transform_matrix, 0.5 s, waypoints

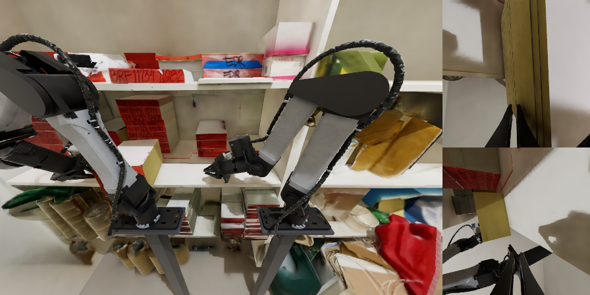R 170 60 64, 28 86 -43, -12 -41 -90, 10. L 117 462 89, 45 -32 -83, 6 -92 39, 9. Camera -247 0 413, 87 0 -49, 0 -100 0
right matrix: 0.951 -0.121 0.284 0.170 -0.309 -0.412 0.857 0.060 0.013 -0.903 -0.429 0.064; gripper: 0.010
left matrix: 0.890 0.063 0.451 0.117 0.229 -0.918 -0.323 0.462 0.394 0.391 -0.832 0.089; gripper: 0.009

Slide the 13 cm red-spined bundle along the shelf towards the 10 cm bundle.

right matrix: 0.951 -0.121 0.283 0.170 -0.308 -0.412 0.858 0.060 0.013 -0.903 -0.429 0.064
left matrix: 0.925 0.087 0.369 0.098 0.247 -0.876 -0.414 0.392 0.288 0.474 -0.832 0.101; gripper: 0.010
